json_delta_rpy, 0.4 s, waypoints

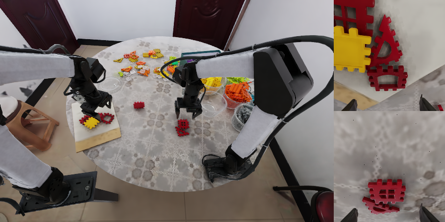R 236 -178 50, -18 3 -98, -13 -99 -1, 70. L 290 191 58, -4 -10 -99, 88 -47 1, 69. Camera -79 -1 563, 56 -15 -81, -15 -99 8

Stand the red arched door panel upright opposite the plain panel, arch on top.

{"right": {"position": {"x": -0.1, "y": 0.0, "z": -0.1}, "rotation": {"roll": 0.0, "pitch": 0.0, "yaw": 0.1}}, "left": {"position": {"x": 1.5, "y": 4.2, "z": -34.0}, "rotation": {"roll": 1.1, "pitch": 0.9, "yaw": 0.5}}}
